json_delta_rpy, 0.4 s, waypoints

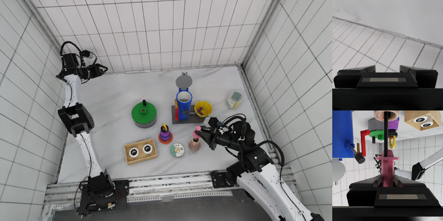R 175 -134 233, 52 80 -29, -83 55 2, 21. L 624 340 175, 63 -57 -53, 28 80 -53, 47. Camera -121 13 933, 50 -2 -86, -7 -100 -2

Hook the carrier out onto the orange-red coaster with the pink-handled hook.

{"right": {"position": {"x": -2.9, "y": -3.0, "z": -16.7}, "rotation": {"roll": 0.5, "pitch": -1.6, "yaw": -0.5}, "grip": 0.08}, "left": {"position": {"x": 0.0, "y": 0.2, "z": 0.1}, "rotation": {"roll": 0.1, "pitch": 0.0, "yaw": 0.1}, "grip": 0.49}}
